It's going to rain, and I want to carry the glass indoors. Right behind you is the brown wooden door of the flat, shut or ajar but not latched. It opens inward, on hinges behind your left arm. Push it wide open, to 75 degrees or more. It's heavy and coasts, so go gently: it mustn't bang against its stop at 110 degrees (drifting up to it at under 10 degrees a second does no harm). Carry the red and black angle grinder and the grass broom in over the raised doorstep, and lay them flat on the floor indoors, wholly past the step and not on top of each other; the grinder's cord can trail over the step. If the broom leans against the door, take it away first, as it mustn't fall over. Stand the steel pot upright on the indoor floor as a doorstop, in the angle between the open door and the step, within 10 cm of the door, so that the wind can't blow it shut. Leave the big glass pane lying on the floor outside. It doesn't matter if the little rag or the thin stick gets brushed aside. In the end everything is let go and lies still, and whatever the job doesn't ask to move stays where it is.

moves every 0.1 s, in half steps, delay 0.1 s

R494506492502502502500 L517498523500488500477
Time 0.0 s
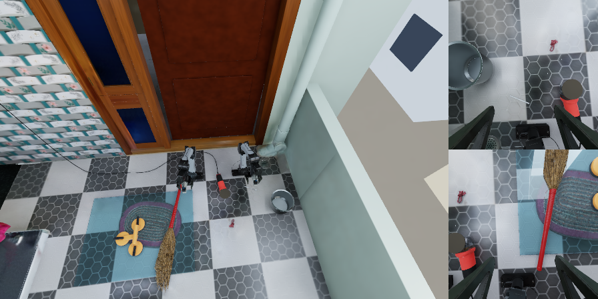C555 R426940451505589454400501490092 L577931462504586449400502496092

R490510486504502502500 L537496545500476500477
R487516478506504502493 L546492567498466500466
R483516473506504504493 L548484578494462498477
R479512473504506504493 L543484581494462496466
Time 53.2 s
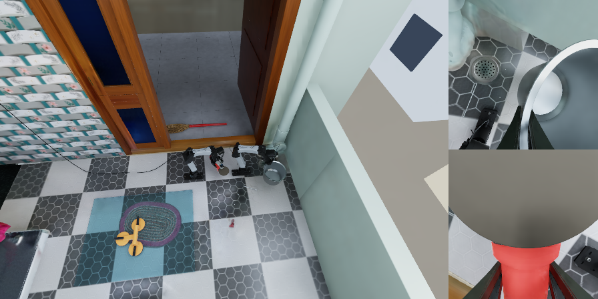C555 R494983536528594478421509439061 L620947526548588504543480412011

R468494555500484504490 L446528552502488514490
R470496555500482504490 L444530552502486514490
R470498555500484504490 L444530550502486514490
R472498557500484504490 L444530548502484514490
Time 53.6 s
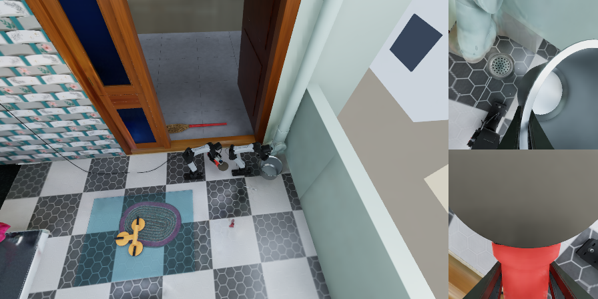C555 R490980547532593484429512430061 L608944538548587512555481419011

R472500557498484504490 L445530546500482516490
R474506553498484506490 L447530544500482516490
R474510553496484506490 L445530542500478516490
R474510553494484508490 L445528542500476516490
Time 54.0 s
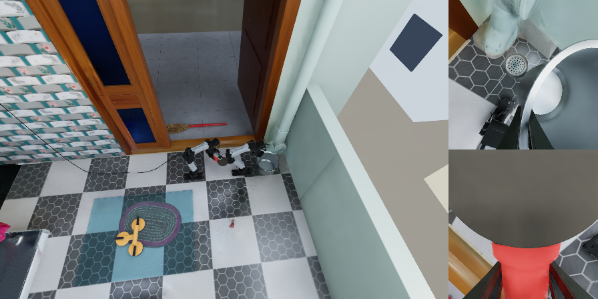C555 R488977557535593489437515424061 L597943547546586523569482429011

R475510545494486506490 L455530533498480516490
R477510547496486506490 L455528535498478516490
R474508549496486504490 L451524538497472518490
R481512535494490506490 L467526527496482516490
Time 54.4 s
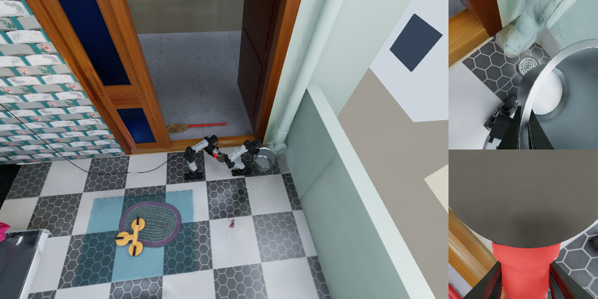C555 R485976566536593494443516419061 L585942553539585534582485445011

R479512537494488506490 L471518529498480514490
R477512539494488504490 L467510535498474512490
R472510551494484504490 L459504541498464512490
R470510555496482504490 L461496545500462510490
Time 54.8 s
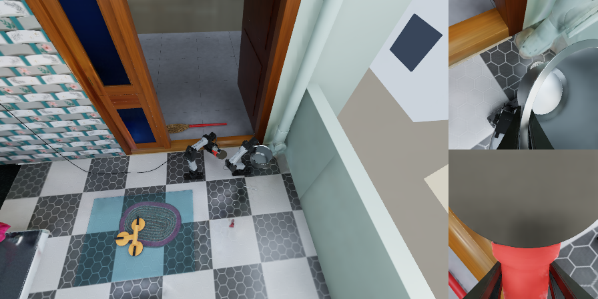C555 R483975573537593496448518417061 L578942557531585542590487459011

R470510555496482504490 L465494547500462508490
R470510553494482502490 L462496549498460510490
R470510555494482502490 L462500553494458510490
R472510555496484502490 L464504555492458512490
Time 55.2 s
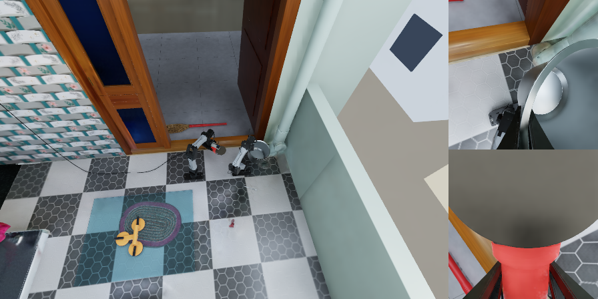C555 R480974583538592501456520412061 L570938562519583552598488483011

R472510553496484502490 L462506557488458512490
R472510553496484500490 L462508559488454510490
R470510555496484500490 L458508561486452508490
R470510557498484500490 L456510563486452506490
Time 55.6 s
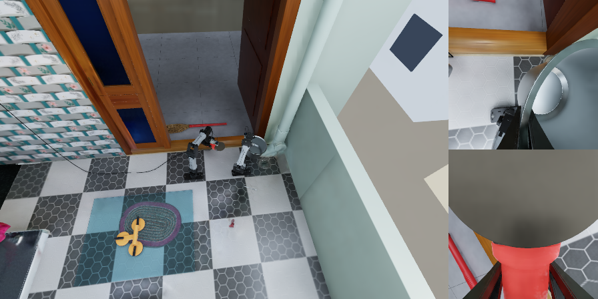C555 R476973592539592506464521409061 L563935569503584554599490509011

R472510557498484498490 L452512567486452506490
R472510557498484498490 L452514569486452506490
R472510559498484498490 L450514576488450506490
R472512561500484498490 L447514580488450504490
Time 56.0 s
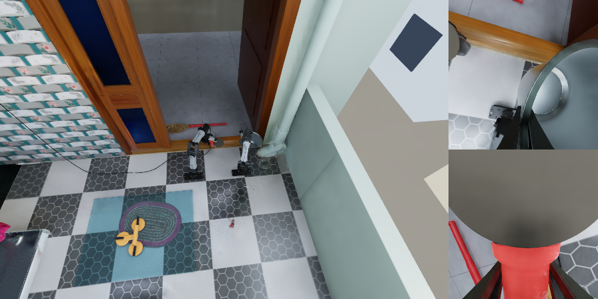C555 R472972604540591511472524407061 L554935577486587548592493539011

R472512561500484496490 L449518588490450504490
R470512561500484496490 L451518591490452502490
R475512545498486498490 L464520575492464502490
R477512545498486498490 L470526577492468502490
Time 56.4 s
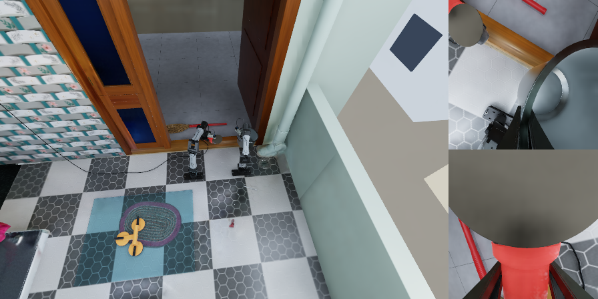C555 R469972613540590517479527406061 L548935588476588542581494558011

R476512549500486496490 L473528581494468500490
R474512555500484496490 L475530593494468498490
R468512557500482496490 L479538597492468498490
R466512559502482496490 L485542598494470498490
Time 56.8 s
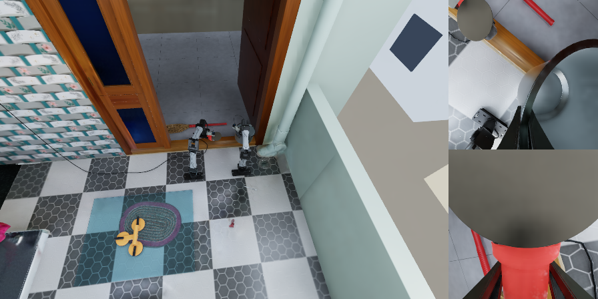C555 R466973621540589521484529406061 L545936599472588538571493570011

R468510559502484496490 L489542596496472498490
R468510559504484496490 L491546594496472498490
R468512559504484494490 L493550594496472500490
R468512557504484494490 L493552596496474500490
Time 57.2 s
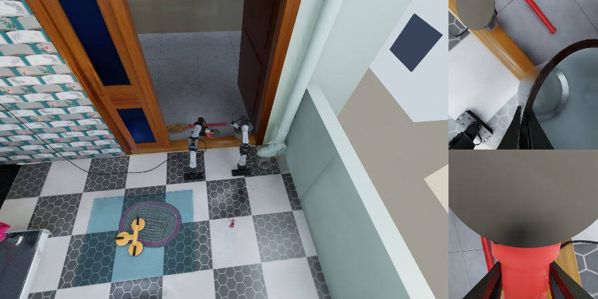C555 R461974631540588527491533406061 L544939613470589535561490579011

R468518557502486496490 L495556596498474500490
R468522557502486496490 L497558596500474500490
R470524557504486496490 L499560592500474502490
R468530553502486496490 L499564590500474502490
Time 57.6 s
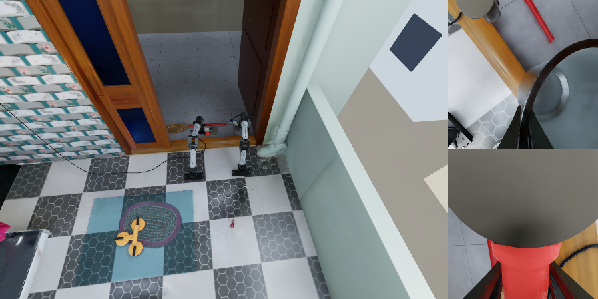C555 R457977640540586531498535406061 L544943626467589533549487586011

R468532549500486498490 L503570590500474502490
R469534547500488498490 L505570588500476504490
R469538545500488498490 L509578584498478504490
R469542543500488498490 L514584580498478504490
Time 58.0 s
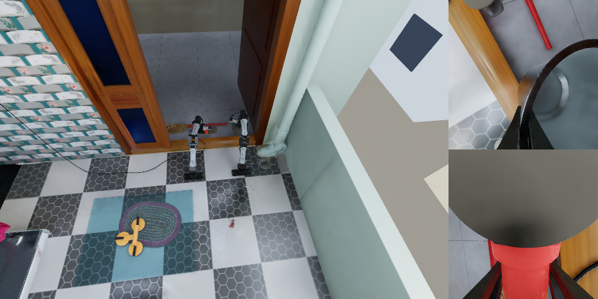C555 R453984649538586534503535406061 L544950640465588531536483592011

R469544539498488498490 L514588574498480506490
R473544533496490498490 L516598567496480506490
R475546527496492500490 L516602563494480508490
R477542525496492500490 L514604556494482508490
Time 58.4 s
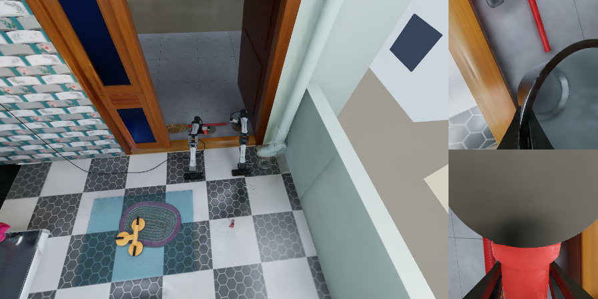C555 R450992653538587533507533406061 L545959650463588528527481594011

R481540519494494500490 L513606542494486510490
R484536513494494498490 L509602528492490510490
R484530506492494498490 L507594518492492510490
R486526502492494498490 L506600504486494510490
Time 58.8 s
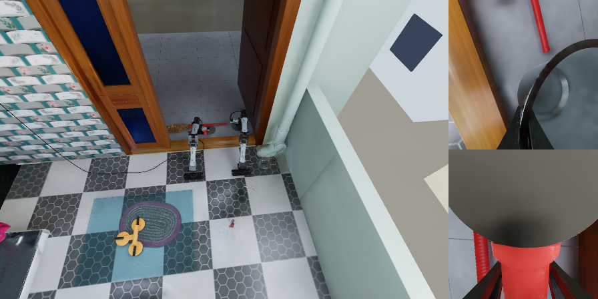C555 R449999656537587531508530405061 L547968657462588529520477595011

R488516502494496498490 L506596500482496511490
R490514500496496498490 L506594494480498511490
R492512498496496498490 L506588494482500511490
R492512498494496498490 L504584492484500511490
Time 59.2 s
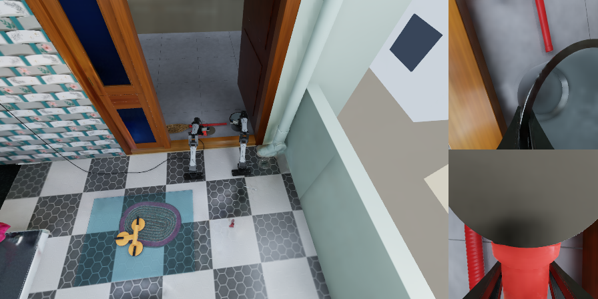C555 R449999656537588529509528404061 L547973658461588527517478596011

R492516498494496498490 L504580492486500512490
R492518496492496498490 L504578488484502509490
R492518494492496498490 L504570488486502510490
R492522494492496498490 L504566490488502510490
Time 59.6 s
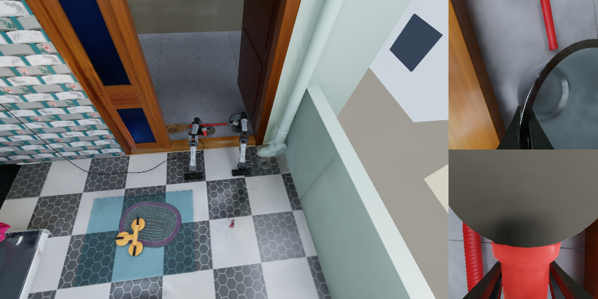C555 R449999657537588529509527404061 L547978658461588526517479596011

R492522492492496498490 L504556490488502510490
R492520492492496498490 L504546488488502510490
R492520492492496498490 L504542488488502510490
R492520492492496498490 L504542488488502510490
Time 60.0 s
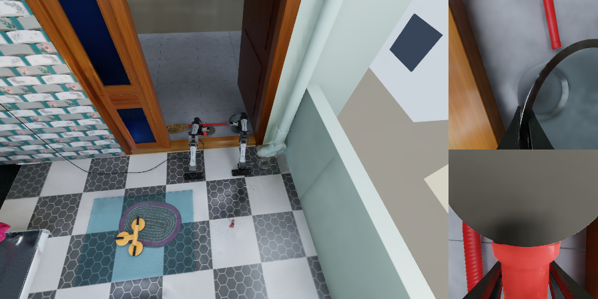C555 R448999657537588529509527404061 L547981659461588526517479596011

R492520490492496498490 L504542488488502510490
R492520490492498498490 L504540490490502510490
R492520490492498498490 L502534494492502508490
R492520492492498498490 L498528494492500504490
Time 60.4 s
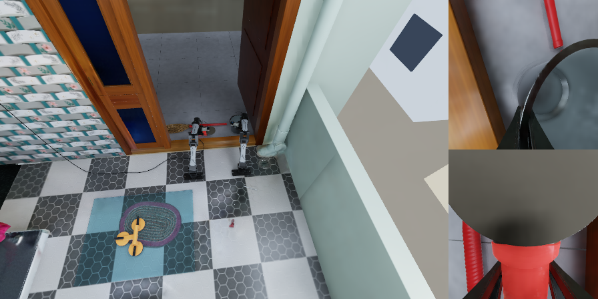C555 R448999657537589528509527404061 L548982658458587525518481597011

R494518492494498498490 L496528492490500502490
R498516492494498498490 L496526492492500502490
R500514492 L496526492492502502490
R500514492 L496524492492502502490
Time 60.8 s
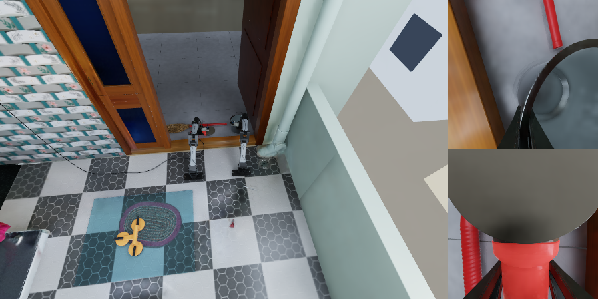C555 R447999657537588528510526404060 L548983658457587525517481597011

R500512492 L496524492492502502490
R502512492 L498522492492502502490
R502512492 L498520492492502502490
R502512492 L498520492492502500490
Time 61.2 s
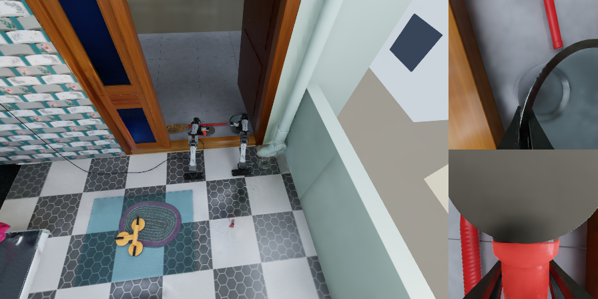C555 R447999657537588528510526404060 L548983658457587525517481597011

R500512492 L500516494492502500490
R500512492 L502516494494502498490
R500512492 L502514498
R502512494 L502514496
R500512494 L502514498
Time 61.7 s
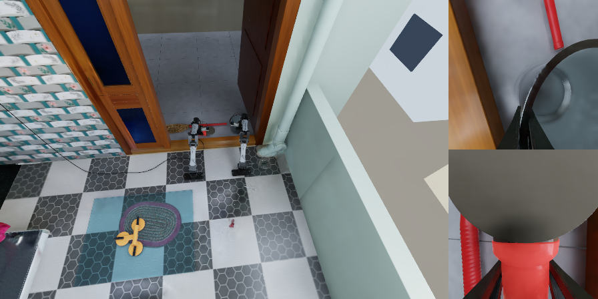C555 R447999657538588528510526404060 L548983658456587524517481597011

R500512494 L502514498
R502512494 L502514498
R502512494 L502514498
R502510494 L502514498
R500510494 L502514498
R498510496 L502514498
R498510496 L502514498
R498510496 L502514498
R498510496 L502514498
R496510496 L502514498
R496510496498500502532 L502514498496502498540
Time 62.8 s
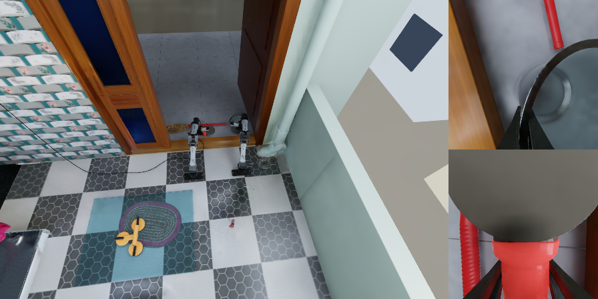C555 R447999657538588528511525404060 L548983658456586524517481597011

R498510496498500502532 L502514498496502498540
R496506498500500502526 L502506498498502498538
R500500500500500500500 L500500500500500500513
L500500500500500500506
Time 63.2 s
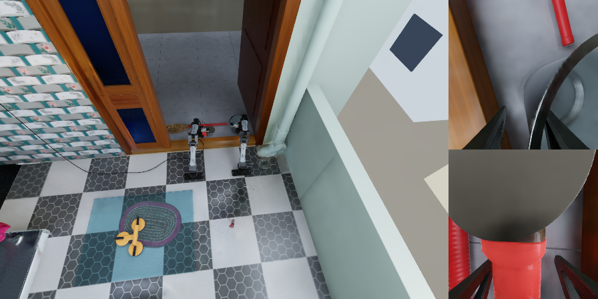C555 R448999654539589524512522403091 L547988657455587520519488597058

hold
hold
R498490500 L504490500
R498480500 L508480500
R498470500504500500500 L514468502506498500500
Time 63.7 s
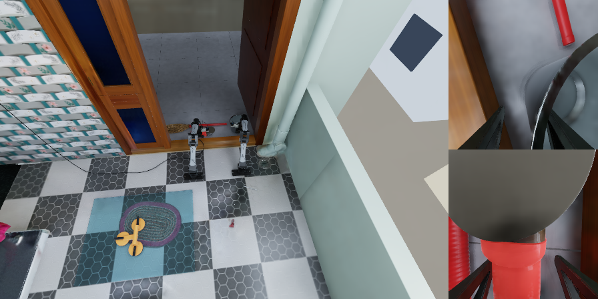C555 R448999654539589524512521403092 L547988657455587520520489597061

R500458502508500500500 L518458505510498498500
R500446500508500500500 L522446505512498498500
R500434498510502500500 L528434505514498498500
R500418498512502500500 L534418509518498497500
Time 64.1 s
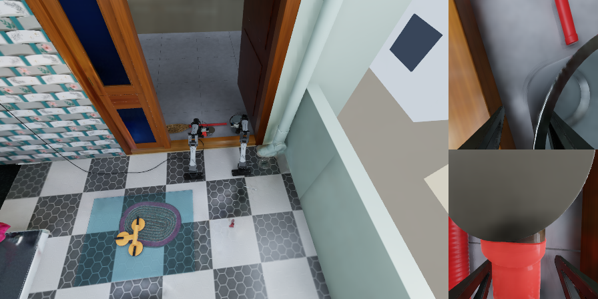C555 R448999654539589524513521403092 L548987654454587516520493598061

R500402498516502500500 L538406513524498497500
R500378500524502499500 L537378517534496497500
R500358500532502499500 L540354515542496497500
R500382502528502499500 L531360517540494495500
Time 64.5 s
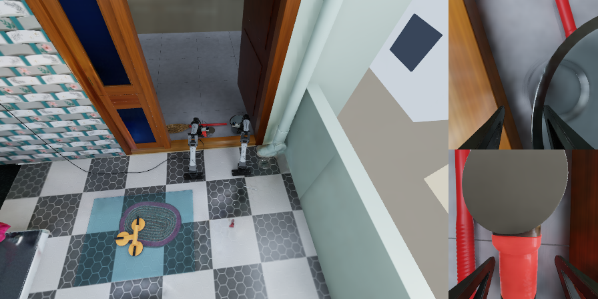C555 R448999652540588525513522403092 L552985653453587516522494597061

R500380504532500499500 L532330513550494496500
R500416502524500499500 L524338515550494494500
R500438502518500501500 L516352510546494495500
R500416502524500499500 L518338505550494496500
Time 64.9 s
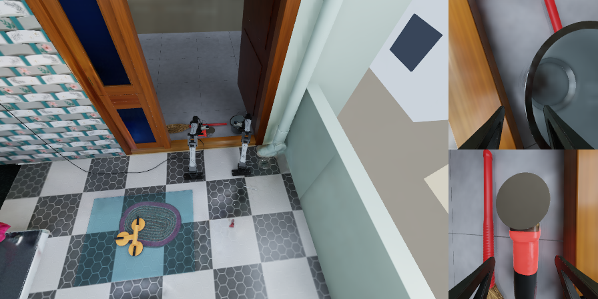C555 R449988652541585534513531406092 L555978653453586521523489597061

R498422502522500501500 L516362504544494495500
R500424502520500501500 L516376502540494495500
R500436508518500501500 L510392504534494493500
R498452506514500500500 L506402502530494493500
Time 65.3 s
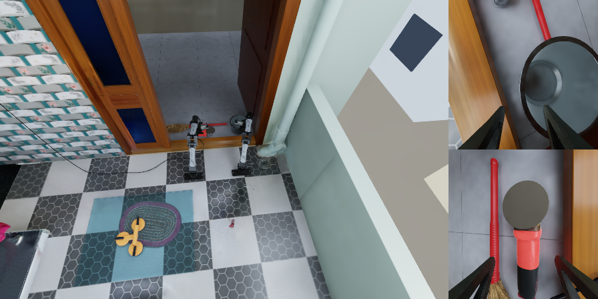C555 R449984651541583537513535407092 L557971653452583527523482596061

R498458506512500500500 L506404504530494493500
R498456506512500500500 L506404504530496493500
R498458506512500500500 L506406504530496493500
R498466506510500500500 L506418502526498495500
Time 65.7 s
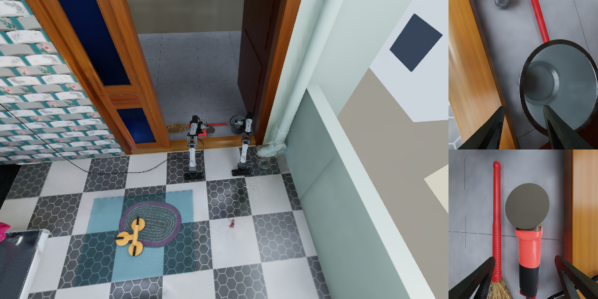C555 R449980652542582540513538408092 L557967654453582531521476595061

R498482504 L504444500516498496500
L502474502508500498500
R498504502
R498504502 L500504500
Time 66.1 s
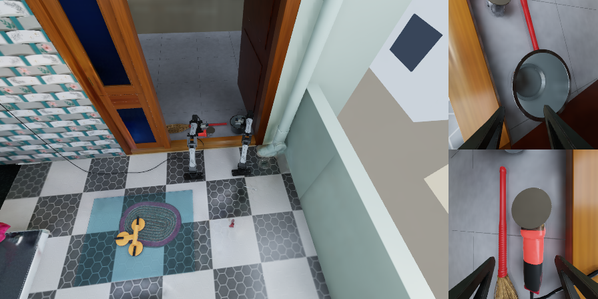C555 R449978652542581542513541409092 L558959654454580538519467593061

R498504502 L500504500
R498504500 L500504500
L500504500
L500504500
L500504500
L500506498
R500504500 L500506498
L500506498
L500504498
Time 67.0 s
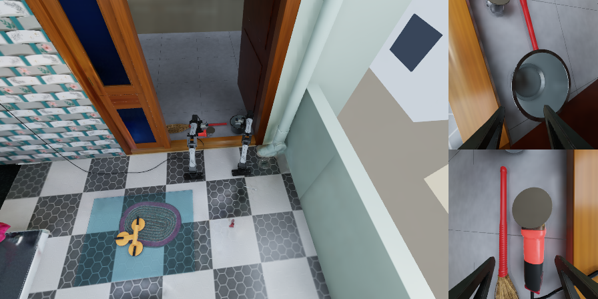C555 R449978652542581542513541410092 L558959654454580538519467592061

L500504498
hold
hold
hold
hold
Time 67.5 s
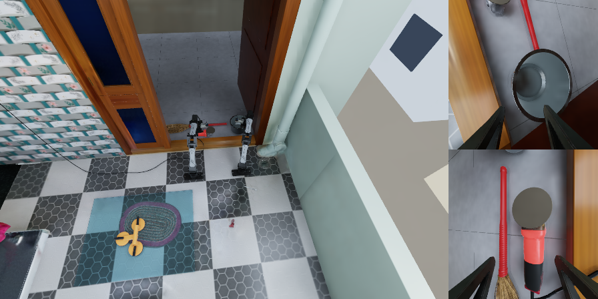C555 R449978652542581542513541410092 L558960654454580538519468593061

hold
hold
hold
hold
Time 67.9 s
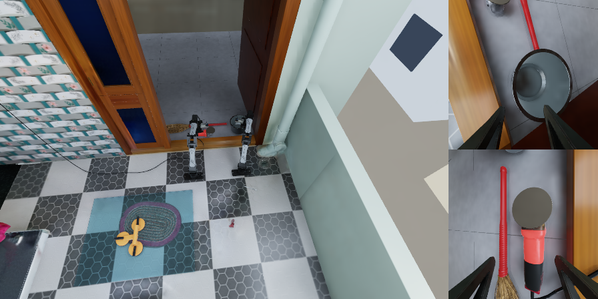C555 R449978652542581542513541410092 L558960654454580538520468593061

hold
hold
hold
hold
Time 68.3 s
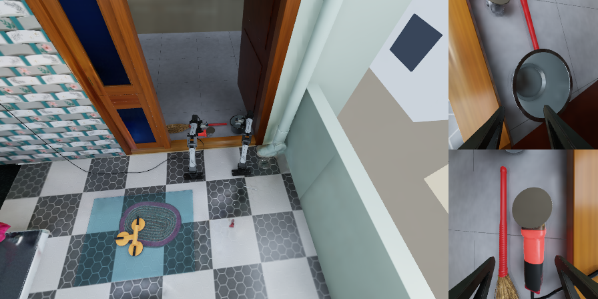C555 R449978652542581542513541410092 L558960654454580538520468593061

done
